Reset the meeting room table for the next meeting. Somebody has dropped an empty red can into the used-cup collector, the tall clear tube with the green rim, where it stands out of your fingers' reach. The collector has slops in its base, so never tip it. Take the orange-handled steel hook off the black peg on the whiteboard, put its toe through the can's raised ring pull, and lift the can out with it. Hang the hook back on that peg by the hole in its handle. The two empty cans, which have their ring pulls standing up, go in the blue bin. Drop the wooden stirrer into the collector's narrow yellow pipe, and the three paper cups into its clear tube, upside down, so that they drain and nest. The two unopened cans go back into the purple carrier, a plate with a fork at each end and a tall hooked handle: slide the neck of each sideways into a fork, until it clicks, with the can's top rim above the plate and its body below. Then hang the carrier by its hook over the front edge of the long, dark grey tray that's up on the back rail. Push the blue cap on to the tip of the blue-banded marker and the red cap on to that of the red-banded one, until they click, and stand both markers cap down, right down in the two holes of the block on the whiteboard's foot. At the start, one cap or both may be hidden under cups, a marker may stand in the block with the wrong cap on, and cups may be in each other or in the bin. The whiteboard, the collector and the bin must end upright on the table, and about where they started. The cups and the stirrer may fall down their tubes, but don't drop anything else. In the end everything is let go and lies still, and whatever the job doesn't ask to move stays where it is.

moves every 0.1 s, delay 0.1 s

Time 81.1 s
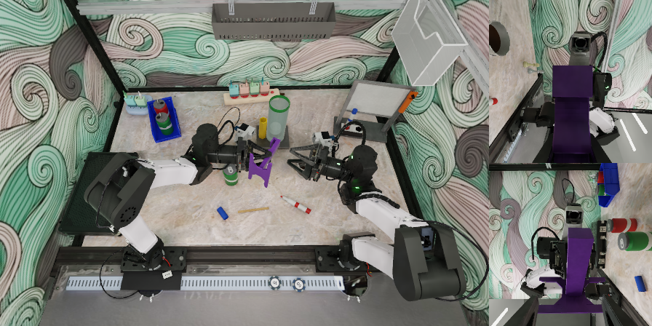C560 R528668351405500532500600499059 L514669352600502494502400504028

L499489494506500495490
L498490495506500495490
L498490495506500496490
L498491495505500496490
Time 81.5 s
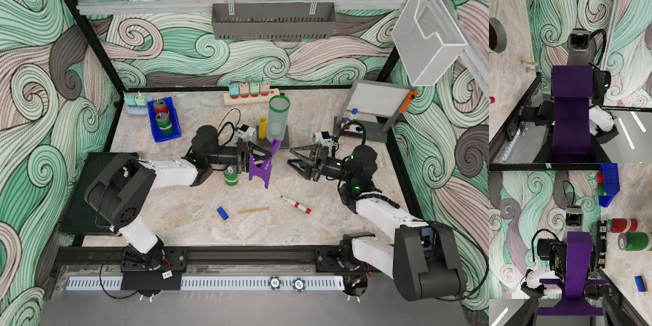C560 R528668351405500532500600500059 L514669351600500494501400503028

L498491496505500497490
L499491497504500497490
L499493498503500498490
L500497499
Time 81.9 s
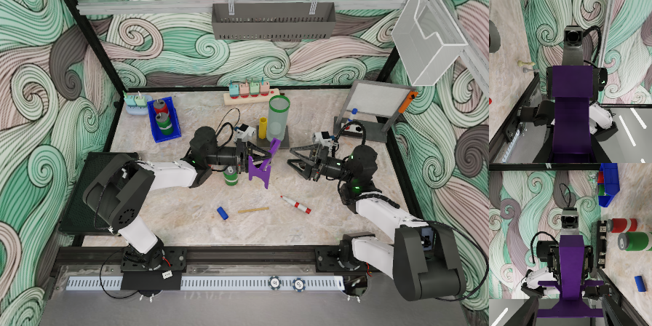C560 R528668351405500532500600500059 L514666350600498493498400499028

hold
L500502500
L500502500
L500502500
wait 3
R495498506500504500500
R489496511501507500500
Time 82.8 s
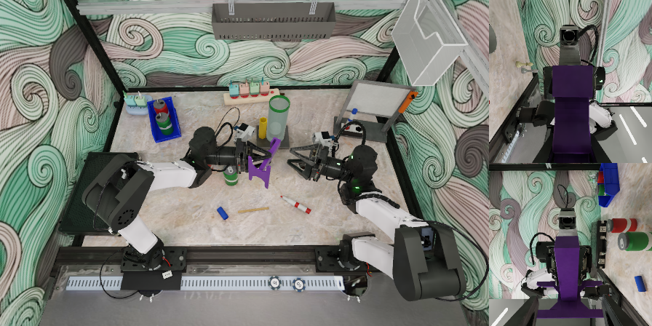C560 R528668351406500533500600499059 L514666350600498493498400499028

R482496513502506501500
R481494514502505501500
R483493515503505501500
R490487513505504501500
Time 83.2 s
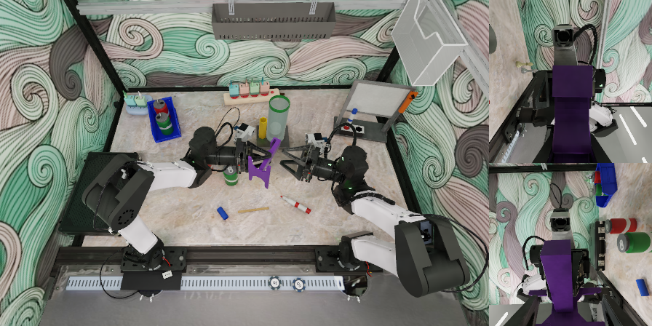C560 R522670352406502534501600496059 L514666350600498493498400499028

R491485511506503501500
R491486509505502501500
R489488507504500501500
R489489507504500501500
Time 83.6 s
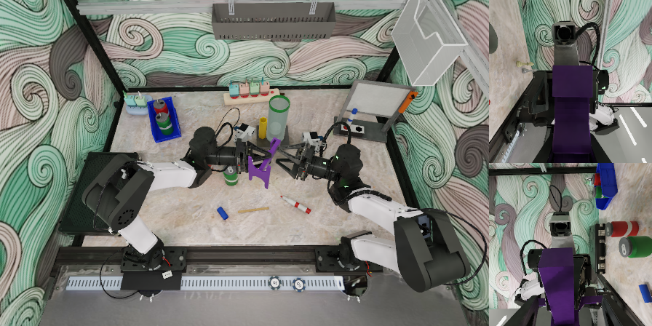C560 R519670353406502535501600497059 L514667350600498493498400500028

R490489507504500501500
R490489507504500502500
R491488507505500502500
R493487506505500502500
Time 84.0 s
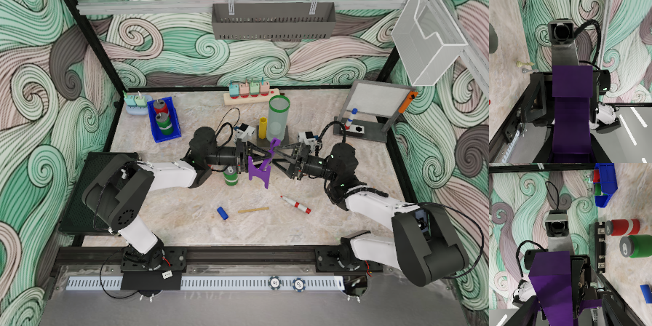C560 R516671354406503534502600495059 L514667350600498493498400499028

R496486505505501502500
R497485505505501502500
R497485505505501502500
R497486505505501502500
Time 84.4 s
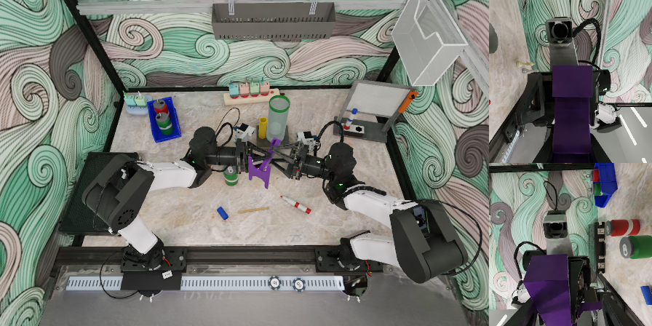C560 R516671354406503534502600495059 L514667350600498493498400499028

R498486505505500502500
R498488504504500502500
R499493502
R500498501
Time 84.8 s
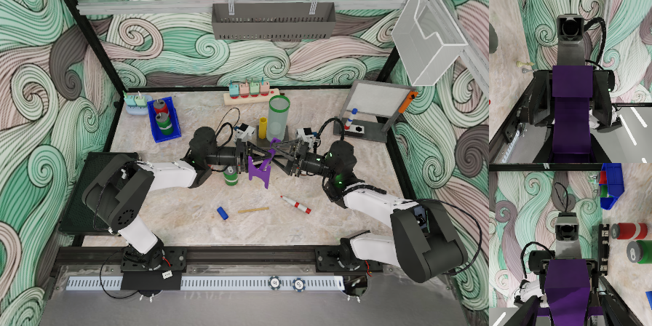C560 R515667355406500534500600500059 L514667350600498493498400499028

hold
hold
hold
hold
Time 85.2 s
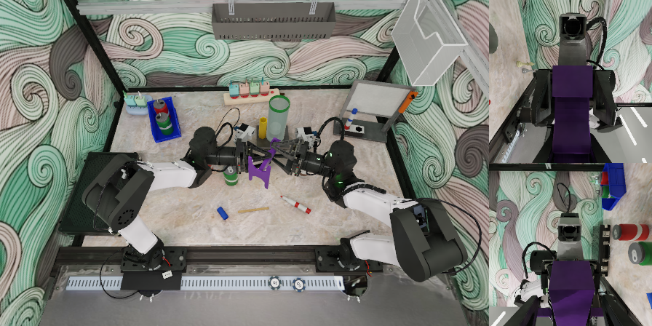C560 R515667355406500534500600500059 L514667350600498493498400499028

hold
R500500500499500500460
R500501500500500500460
R500501500500500500461
R500500500500500500473
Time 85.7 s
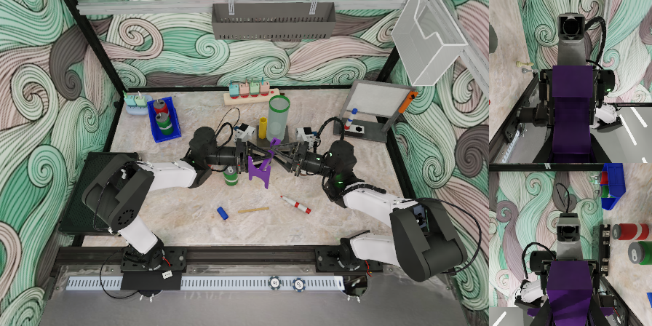C560 R515667355406500534500600500028 L514667350600498493498400499028

R500500500500500500473
R500500500500500500473
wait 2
L500500500500500500524
L500500500500500500524
L500500500500500500522
